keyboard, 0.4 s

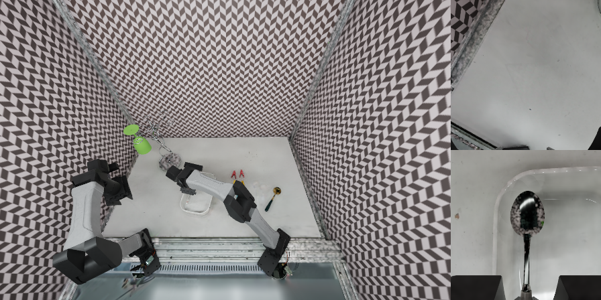R -208 805 370, -7 92 39, 97 15 -18, 11. L -476 704 288, -14 95 26, 87 0 50, 49. Camera 881, -1 77 64, 100 2 0

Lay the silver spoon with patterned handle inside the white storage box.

R> d5 f21 s4 k1 l1 x11 L> x1
